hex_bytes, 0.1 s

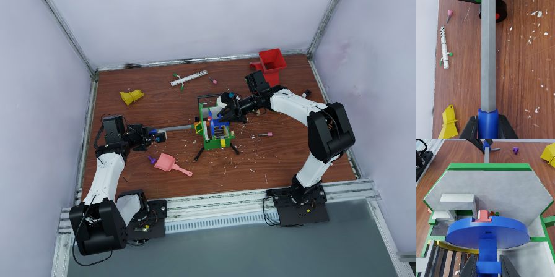R 35 784 498, -86 50 -12, -14 0 99, 19. L -239 810 452, 40 63 66, 10 69 -72, 18. Camera 936, -2 89 46, 100 2 0

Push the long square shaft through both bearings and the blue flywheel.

800800800800800800FFF800800800800800800FFF
